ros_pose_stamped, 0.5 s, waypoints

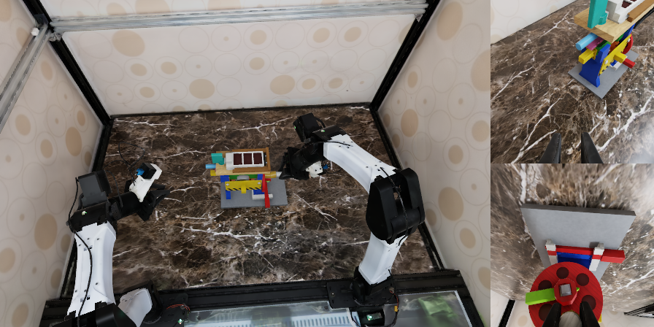R 359 -109 114, 9 46 -88, -100 1 -9, 15. L 278 253 201, 57 -63 -53, -74 -67 0, 19. Camera -113 46 927, 54 -4 -84, -7 -100 0
right_pose: {position: {x: 0.3594, y: -0.1092, z: 0.1143}, orientation: {x: -0.689, y: 0.683, z: 0.135, w: 0.199}}
right_gripper: {position: 0.0152}
left_pose: {position: {x: 0.2785, y: 0.2526, z: 0.2014}, orientation: {x: 0.799, y: -0.353, z: 0.445, w: 0.198}}
left_gripper: {position: 0.0188}

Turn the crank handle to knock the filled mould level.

right_pose: {position: {x: 0.4000, y: -0.1073, z: 0.1276}, orientation: {x: -0.687, y: 0.676, z: 0.108, w: 0.244}}
right_gripper: {position: 0.0131}
left_pose: {position: {x: 0.2785, y: 0.2524, z: 0.2012}, orientation: {x: 0.799, y: -0.353, z: 0.445, w: 0.199}}
left_gripper: {position: 0.0189}
